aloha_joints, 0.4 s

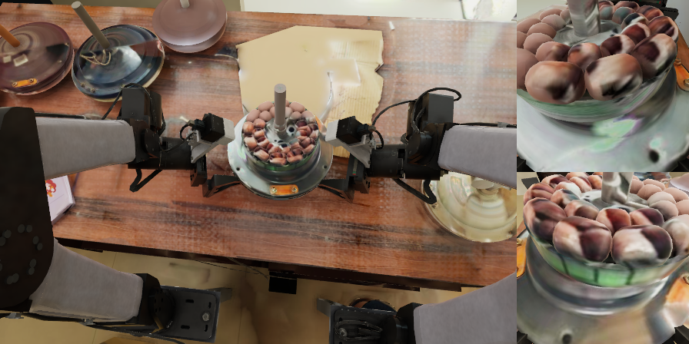R joints -4 103 44 -23 -63 -81, 290 -64 60, 13 89 -43, 99 -14 0, 92. L joints 7 99 38 -16 66 76, 281 88 63, 21 -89 -41, -97 -23 0, 92. Camera 66 4 575, 34 8 -94, 10 -99 -5
[0.130, 1.723, 0.672, -0.283, 1.145, 1.320, 1.00, -0.069, 1.801, 0.774, -0.393, -1.106, -1.414, 1.00]

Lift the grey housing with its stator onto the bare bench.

[0.192, 1.558, 0.503, -0.396, 1.332, 1.531, 1.00, -0.086, 1.615, 0.573, -0.392, -1.300, -1.550, 1.00]
